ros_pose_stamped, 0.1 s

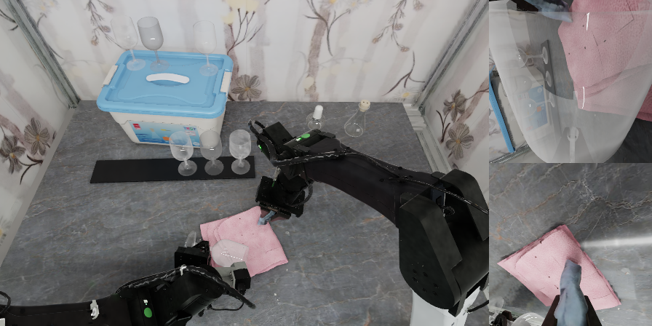R 306 -48 68, -7 28 -96, -23 -94 -25, 21. L 226 96 67, 83 -16 -53, -52 8 -85, 7. Camera -6 -2 712, 58 2 -81, 2 -100 -1
right_pose: {position: {x: 0.3058, y: -0.0478, z: 0.0676}, orientation: {x: -0.983, y: 0.111, z: 0.051, w: 0.135}}
right_gripper: {position: 0.0208}
left_pose: {position: {x: 0.2264, y: 0.0961, z: 0.0666}, orientation: {x: -0.563, y: 0.669, z: -0.377, w: 0.307}}
left_gripper: {position: 0.0067}

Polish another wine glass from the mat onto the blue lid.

right_pose: {position: {x: 0.2985, y: -0.0553, z: 0.0527}, orientation: {x: -0.985, y: 0.115, z: 0.071, w: 0.111}}
right_gripper: {position: 0.0000}
left_pose: {position: {x: 0.2274, y: 0.1011, z: 0.0653}, orientation: {x: -0.559, y: 0.670, z: -0.368, w: 0.320}}
left_gripper: {position: 0.0000}
